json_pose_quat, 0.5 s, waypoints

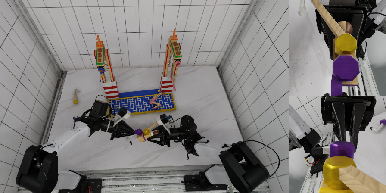R 187 -37 159, -3 100 -9, 90 -1 -43, 31. L 206 47 170, -19 -93 -32, -88 2 47, 11. Camera -99 -2 933, 55 -2 -83, -4 -100 0
{"right": {"position": [0.187, -0.037, 0.159], "rotation": [0.576, -0.620, -0.403, -0.348], "gripper": 0.031}, "left": {"position": [0.206, 0.047, 0.170], "rotation": [0.532, 0.656, -0.477, 0.243], "gripper": 0.011}}

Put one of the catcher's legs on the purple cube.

{"right": {"position": [0.188, -0.038, 0.157], "rotation": [0.577, -0.623, -0.400, -0.344], "gripper": 0.000}, "left": {"position": [0.207, 0.047, 0.170], "rotation": [0.528, 0.657, -0.479, 0.243], "gripper": 0.000}}
